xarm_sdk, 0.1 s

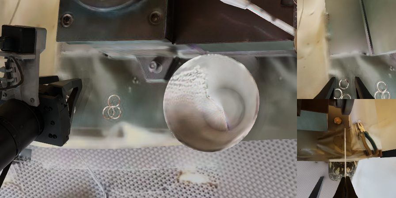R 173 -341 140, 59 -23 -77, -4 -97 26, 2. L 277 223 28, 59 -8 -80, -15 -99 -1, 32. Camera 151 -200 722, 14 39 -91, 6 -92 -39
right.set_servo_cartesian([173.2, -341.0, 140.2, 161.5, -35.4, 8.8])
right.set_gripper_position(18)
left.set_servo_cartesian([276.7, 223.0, 28.0, -179.2, -36.8, -9.2])
left.set_gripper_position(300)

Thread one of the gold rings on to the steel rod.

right.set_servo_cartesian([125.5, -311.3, 185.1, 153.2, -26.4, 20.0])
right.set_gripper_position(0)
left.set_servo_cartesian([276.8, 223.0, 28.0, -179.3, -36.7, -9.2])
left.set_gripper_position(297)
